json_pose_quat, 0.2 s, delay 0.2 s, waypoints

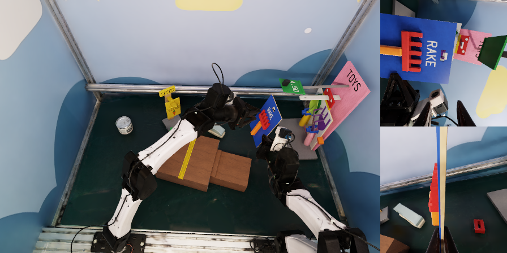R 378 -250 192, 97 13 -22, 6 -96 -28, 4. L 398 -184 319, 24 -92 -30, 23 -25 94, 33. Camera -100 17 963, 56 4 -83, 4 -100 -1
{"right": {"position": [0.378, -0.250, 0.192], "rotation": [0.130, -0.780, 0.062, -0.609], "gripper": 0.004}, "left": {"position": [0.398, -0.184, 0.319], "rotation": [0.590, 0.789, 0.167, 0.027], "gripper": 0.033}}

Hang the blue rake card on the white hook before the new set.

{"right": {"position": [0.422, -0.332, 0.221], "rotation": [0.054, -0.761, -0.020, -0.646], "gripper": 0.000}, "left": {"position": [0.397, -0.184, 0.319], "rotation": [0.592, 0.788, 0.164, 0.024], "gripper": 0.034}}
